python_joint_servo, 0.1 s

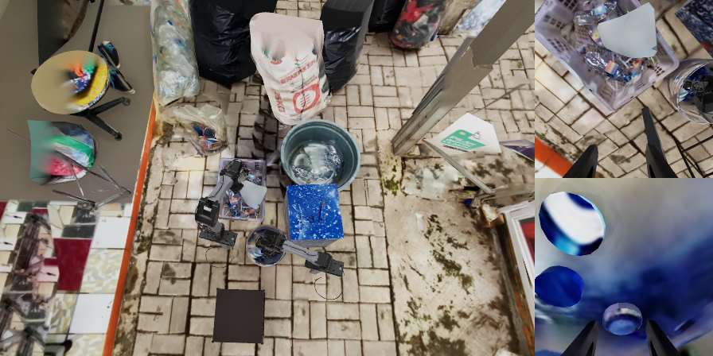R joints 82 187 92 5 2 23, 46 2 -414, 3 -1 -100, 85 -52 3, 46. L joints -6 88 62 -58 1 22, 281 286 78, 9 -1 -100, -47 -88 -4, 45. Camera -233 -45 1748, 35 9 -93, 26 -97 0
right.servo_j([1.433, 3.265, 1.614, 0.083, 0.030, 0.395])
right.gripper.move(0.046)
left.servo_j([-0.097, 1.538, 1.085, -1.014, 0.012, 0.388])
left.gripper.move(0.045)

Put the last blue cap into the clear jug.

right.servo_j([1.428, 3.243, 1.597, 0.082, 0.012, 0.389])
right.gripper.move(0.047)
left.gripper.move(0.046)
